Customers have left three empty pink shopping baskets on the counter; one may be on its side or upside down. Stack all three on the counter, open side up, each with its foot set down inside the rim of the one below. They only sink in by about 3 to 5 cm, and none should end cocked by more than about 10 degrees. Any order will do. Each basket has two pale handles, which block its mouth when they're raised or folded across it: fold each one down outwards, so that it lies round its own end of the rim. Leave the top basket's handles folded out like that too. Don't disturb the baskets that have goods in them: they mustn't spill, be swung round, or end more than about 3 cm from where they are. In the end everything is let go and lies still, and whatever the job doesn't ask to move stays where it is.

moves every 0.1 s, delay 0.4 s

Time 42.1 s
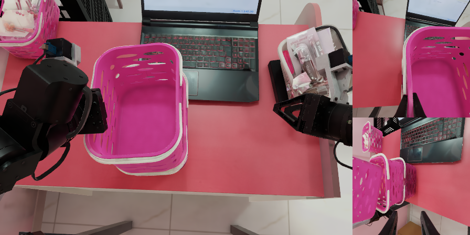C574 R547640293440569540576565500033 L460631296514580558598482500008

L501490503504500498493
L501494502
L501498501
hold
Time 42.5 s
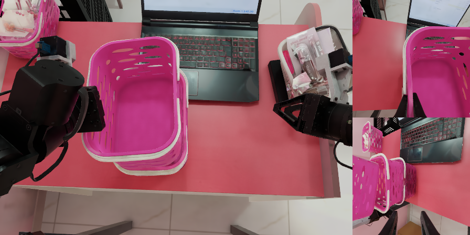C574 R547640293440569540576565500033 L459628297514577563598481501008

hold
hold
hold
hold
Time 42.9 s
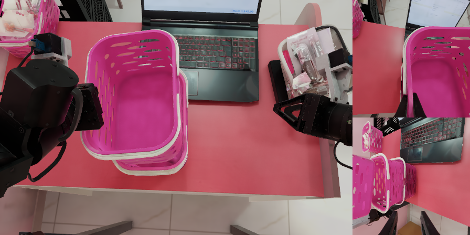C574 R547640293440569540576565500033 L459626298515575565598480501008

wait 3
L501504500500501500493
L502507499501502499493
L503509499502502499493
L503510498502503499493
L504507499503503498493
L505506500503503498493
L505507500502503498493
L505508500502502498493
